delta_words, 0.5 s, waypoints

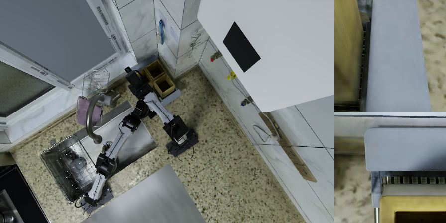R -177 1361 325, -28 87 40, 83 0 56, 7. L -47 1420 204, 67 59 45, 56 0 -83, 40. Camera 1510, 0 99 11, 100 0 0

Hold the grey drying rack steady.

R up 8 away 1 tipaway 0 open 33 L right 2 up 1 near 1 tipright 1 open 22
